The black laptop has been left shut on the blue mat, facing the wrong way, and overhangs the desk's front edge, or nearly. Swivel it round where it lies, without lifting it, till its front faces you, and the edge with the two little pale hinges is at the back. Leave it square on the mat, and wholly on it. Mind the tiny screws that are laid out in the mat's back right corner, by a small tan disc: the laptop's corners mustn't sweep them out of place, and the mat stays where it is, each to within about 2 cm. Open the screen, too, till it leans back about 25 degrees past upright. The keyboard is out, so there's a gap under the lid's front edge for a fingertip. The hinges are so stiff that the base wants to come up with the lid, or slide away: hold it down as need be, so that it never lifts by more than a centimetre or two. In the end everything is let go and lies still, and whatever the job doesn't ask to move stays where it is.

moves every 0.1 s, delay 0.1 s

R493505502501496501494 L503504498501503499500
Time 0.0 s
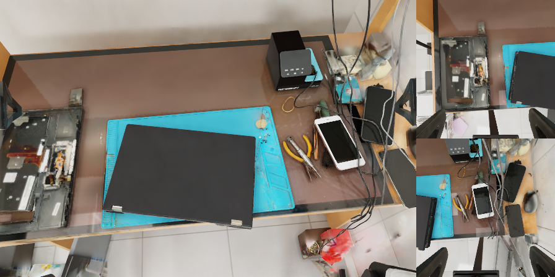C561 R590604321500589546600499503094 L411603318499588547600499504094

R486509503501492502494 L505509496503505499500
R480513505502489503491 L508511494504508498492
R474511506504486504494 L510507494507510498492
R472508506506485505491 L511502495510511498492
R472506506507485505494 L512503496510512498500
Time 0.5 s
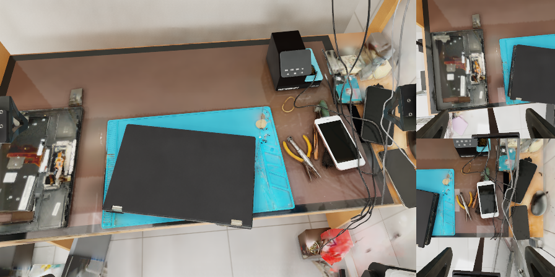C561 R586610322494590544599501511082 L413609315503589546600496499086

R472506506508485505491 L512504497510512498494
R472507507508484506493 L511504498510512498495
R471507507507484506490 L511504498510512498493
R471506508507484506494 L512504498510512498495
R470505507507484506491 L512504498510513497494
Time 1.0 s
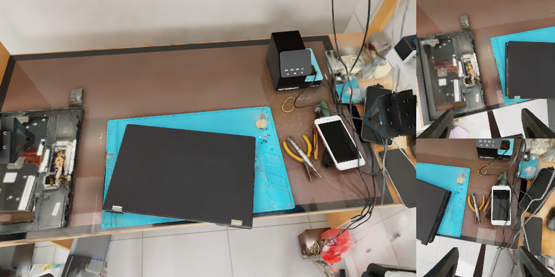C561 R577616325483588545596505526068 L416615312512586550599493489076

R471506507507484506494 L512504498510513497500
R471506506507484506491 L512504498510513497494
R470506506508484506494 L514504497510513498495
R470506506507483506491 L514504497510513498493
R470506506507483507493 L513504496510513498500
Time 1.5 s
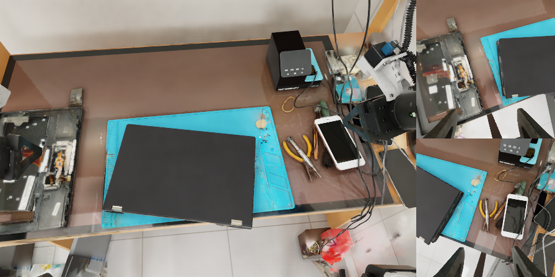C561 R568623327471585544590508544053 L419620309522582553597490476065

R471506506507484507490 L513504497510513497494
R470509506506484507494 L513505496510513497500
R469510506505483507491 L514505496510513497494
R469510507505483507494 L514504496510513497495
R470512508505483507491 L515504496510513497493
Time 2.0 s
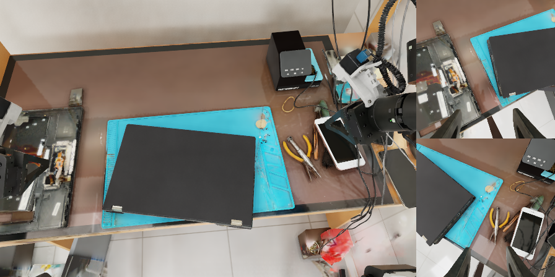C561 R560626329460581543582510557039 L422625307530578554593489466057

R470513507504483506494 L514504496510513497500
R470512506504483507491 L514505495510513497494
R470512506504483507494 L514505495511513497500
R470513505504484507491 L515505495510513497493
R470513505504483507494 L515504495510513497495
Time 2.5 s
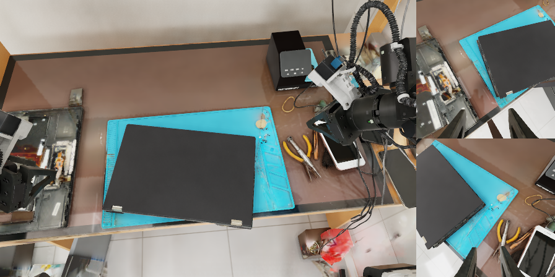C561 R551633332449578537569511571024 L425631303539574555588488454045

R471512505504483507492 L515504495510513496494
R472512505504483507495 L515505494510513496500
R473512504504483507492 L515505493510513496493
R472513503504483507495 L515505493510513496495
R474512503503483508495 L515505493510513496494
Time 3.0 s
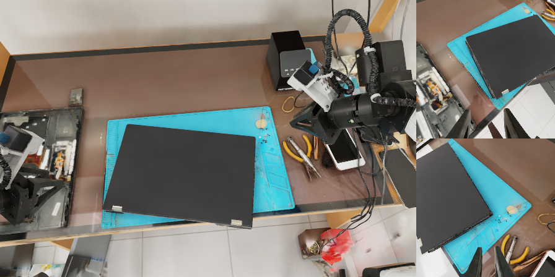C561 R544638335441575531558511581013 L428635301547570554582488444036

R475512503503483508500 L516505493510513496500
R476512503503483508500 L516505493510513495493
R475510504504482508500 L516505492510512495495
R476508505504482508500 L516506492509512494493
R477506506504482508500 L517507491508512494500
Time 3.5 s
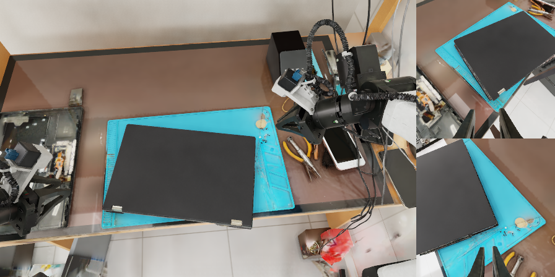C561 R538645337434572522543513589009 L431640299555565552574491433026

R477502509505483509500 L516507492508512494494
R477500509506483509500 L516507492508511494500
R479500509506482509500 L515508492508511493494
R480501509505482509500 L516509492508511493495
R482502508504482509491 L515510492508511493493
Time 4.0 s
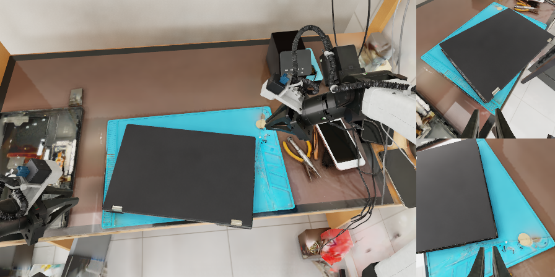C561 R533651342428568513527511596009 L435645296563560549565494424017

R483504504502483509491 L515510492508511493495
R484505502501483509500 L514512493508510493500
R485506500500483508500 L514514493508510493500
R486506500499483508500 L514515494509509494500
R487506499498483508500 L513515494509509494500
